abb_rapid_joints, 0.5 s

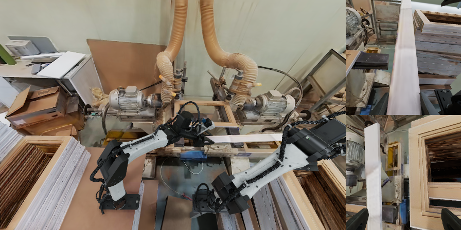R joints -65 74 102 -74 0 34, 131 -516 383, 30 -62 -72, -92 1 -39, 94. L joints -50 101 81 -3 42 9, 236 -217 282, -8 -95 -29, -99 4 12, 40. Camera -111 -9 849, 66 -2 -75, 1 -100 3
T_ROB_R: MoveAbsJ [-64.7,73.7,101.9,-74.3,-0.3,34.2], vmax, fine, tool0;
T_ROB_R: g_MoveTo 94.0;
T_ROB_L: MoveAbsJ [-50.5,101.3,81.4,-3.2,42.0,8.7], vmax, fine, tool0;
T_ROB_L: g_MoveTo 40.4;

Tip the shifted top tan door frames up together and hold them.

T_ROB_L: MoveAbsJ [-50.6,102.3,82.4,1.1,36.2,10.2], vmax, fine, tool0;
T_ROB_L: g_MoveTo 0.0;
